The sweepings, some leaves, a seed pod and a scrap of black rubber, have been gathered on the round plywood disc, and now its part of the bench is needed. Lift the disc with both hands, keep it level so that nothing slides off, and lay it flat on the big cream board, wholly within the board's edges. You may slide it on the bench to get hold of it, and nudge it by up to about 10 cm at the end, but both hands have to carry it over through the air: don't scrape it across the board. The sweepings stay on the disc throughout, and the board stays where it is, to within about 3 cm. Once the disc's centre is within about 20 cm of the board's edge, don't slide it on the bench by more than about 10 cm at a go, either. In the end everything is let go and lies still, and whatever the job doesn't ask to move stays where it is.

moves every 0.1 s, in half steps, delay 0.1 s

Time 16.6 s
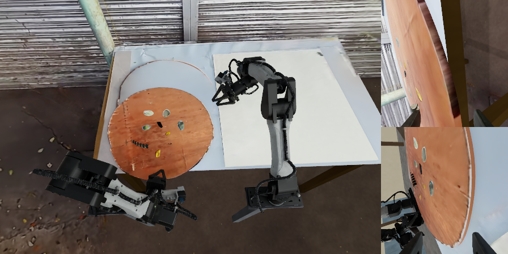C561 R527700389419552472547586522051 L471714310516554582489584447053

R498546484489492498500 L506476506
R496544482489494498500 L506466504501502504494
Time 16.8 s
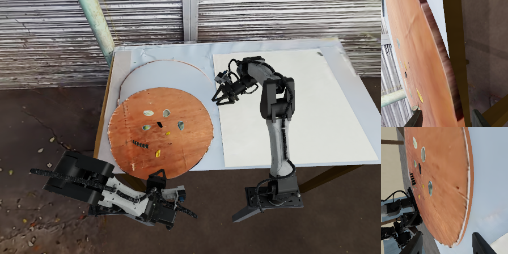C561 R527701389419552471547586522051 L472713311518554582490584447049

R495540485491494499500 L498462505503502508500
R492540484491496499500 L496458506504502511493
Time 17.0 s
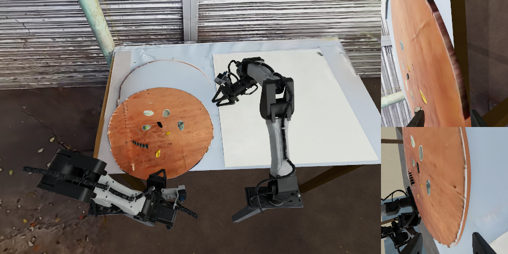C561 R528702389420552470547585522051 L473712310520555581491584446046

R489542483491496499500 L498450505504504511495
R488546483489496500500 L500442506506508511493
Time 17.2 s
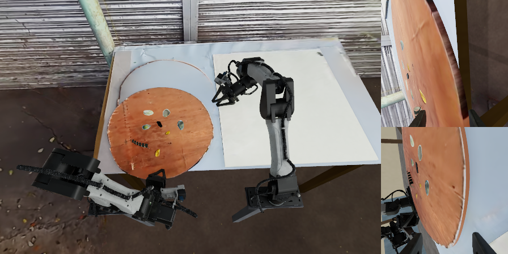C561 R528702389420552470547585522051 L472710310520555581491583445042

R486546484491496499500 L500438506507510513495
R486548484491496499500 L500434506507512513492
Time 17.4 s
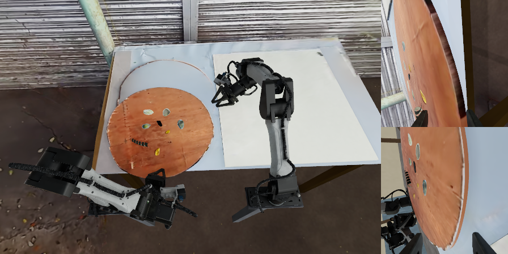C561 R527702388420552470547586522051 L473707310522556580491583445038

R486550484491496499500 L500434506507514514495
R488548483491498499500 L500446506509510514500
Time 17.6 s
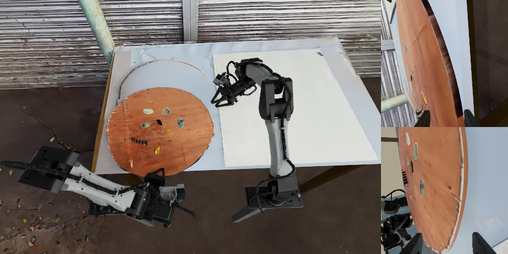C561 R526703388420552469547585522051 L473703310524556579490583445033

R485548482491494499500 L498462507509508514500
R482548481489492500500 L500474506508504512500
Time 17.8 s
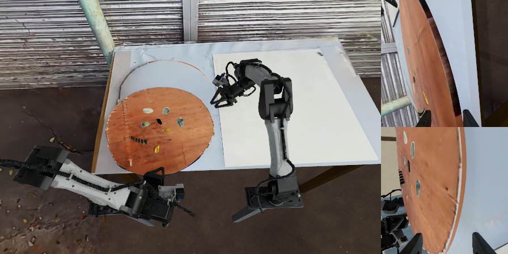C561 R526704388420552469547585522051 L473700310525556579488583445032

R478544480491488499500 L502476506508504510500
R475542479491486499500 L504476505506502506500
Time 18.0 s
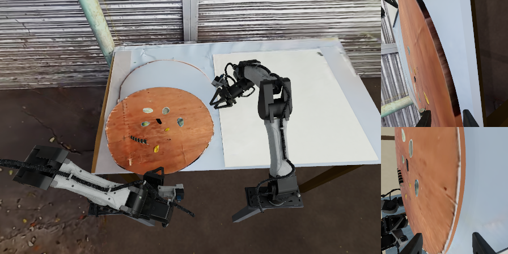C561 R525705387421552468547586522051 L472700310525556579486583446032

R480536480491486499500 L504476505506502506500
R483530476491490499500 L506480504505502502500
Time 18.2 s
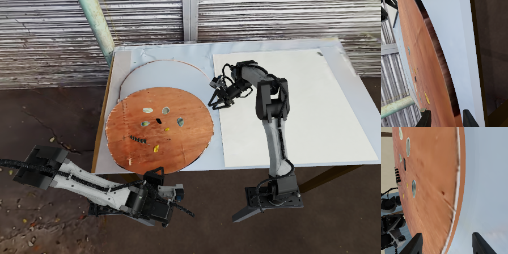C561 R523706387422552466546585524051 L472699310524556579484583446032

R485530476491494499500 L504484505
R484532474489496500500 L502490506
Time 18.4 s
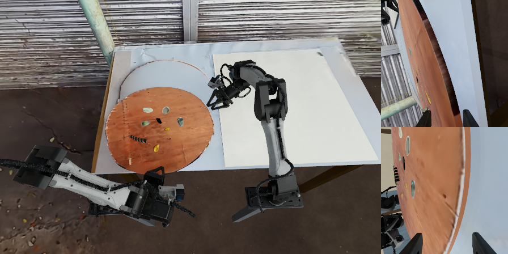C561 R522707387422552465546585525051 L473698310524556579482583447032

R482532473489496500500 L502492506
R482526481494498500500 L501494504
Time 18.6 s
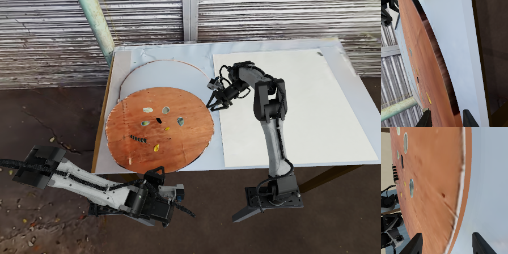C561 R521708385423552463546586524051 L473698310525556579482583447032

R486522486 L501496504
R490518491
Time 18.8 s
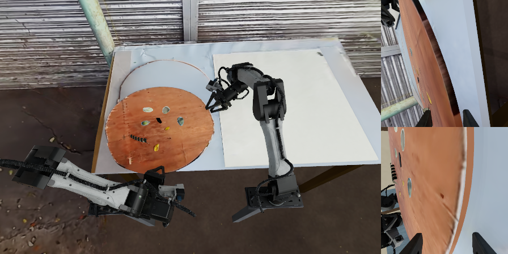C561 R520709384423551462546586523051 L473698310524556579482583447032

R492512494
R494512494
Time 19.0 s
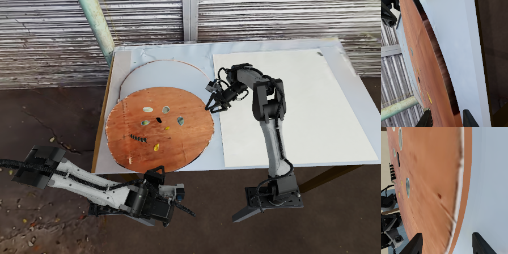C561 R520709384423551462546586523050 L473697310524555580482583448032

R494512494
R494512494
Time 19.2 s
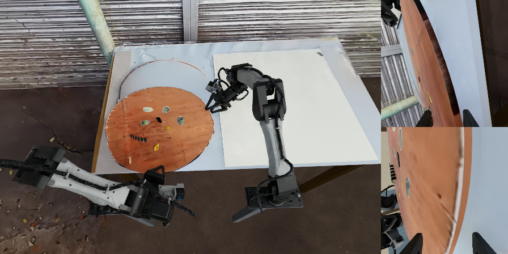C561 R520709384423551462546586522050 L473697311524555580482584448032

R496510495
R497510497
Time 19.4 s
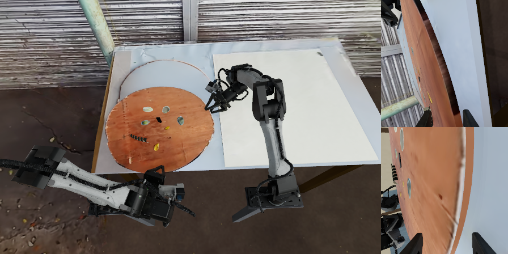C561 R519709383422550462545587521050 L473697311524555580482584448032

R499510498
R502510499
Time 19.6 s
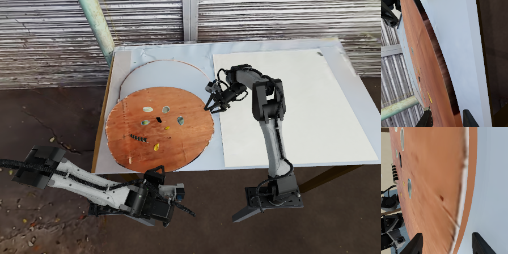C561 R519709383422550462545587521050 L473697311524555580482584448032

R504510499
R502510499
R504510499501498497460 L500502500500498500467
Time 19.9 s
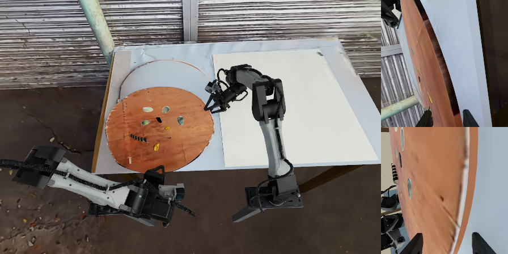C561 R519709383422550462545587521050 L473697311524555580482584448032

R502510499501498497460 L500502500500498500467
R502502499497498499470 L500500500500500500486
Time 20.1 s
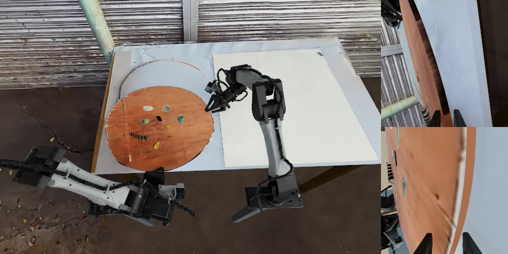C561 R519710383423551462546586522026 L473697311524554581484584449013

R499500498500498500479 L499506496498502505488
R499500498500498500479 L499506496498502505488
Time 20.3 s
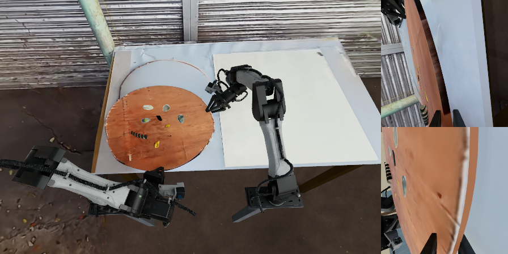C561 R519710383423551462546586522022 L473697311524553581485585449013

R499500498500498500479 L499506496498502505488
R500488500505496502490 L499506496500502506490
R498478501510496503490 L499508496505502507490
R499452503518496504490 L500508500510504511490
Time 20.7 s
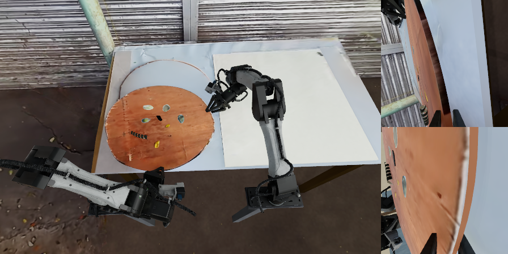C561 R520711383423551462546586522022 L473697311524553581485585449013

R499426504527496505490 L501504504515504514490
R501404508532494507490 L501500508519506517490
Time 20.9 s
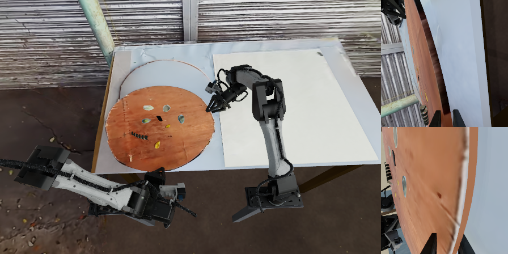C561 R520711383423551462546586522021 L474698311524552582485585450013

R498388513539494509490 L500496513522508520490
R493380515542492510490 L497494514523508522490
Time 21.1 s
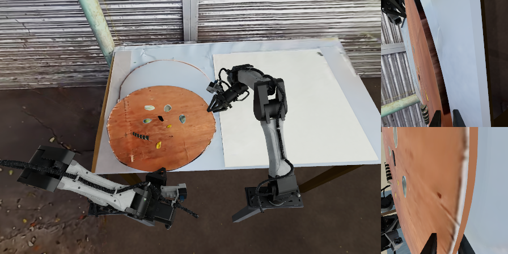C561 R521709383424553463548585524021 L475698311524550583486586452013

R488388513539492514490 L492494513520508525490
R487394511537492514490 L492498513518508526490
